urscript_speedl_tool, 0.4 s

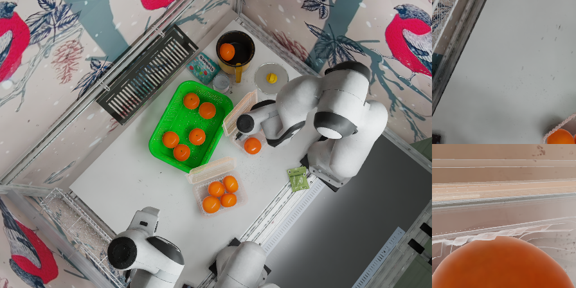R 194 1475 374, 28 93 25, 69 -37 62, 68. L -203 1071 -94, 0 100 1, 29 -1 96, 0. Camera 1523, 1 98 19, 100 -1 0

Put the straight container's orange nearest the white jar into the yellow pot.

speedl(in_tool([0.001, 0.023, -0.083, 0.00, 0.00, 0.00]), a=5) # right
rq_move(47) # right
speedl(in_tool([0.000, 0.000, 0.000, 0.00, 0.00, 0.00]), a=5) # left
rq_move(255) # left
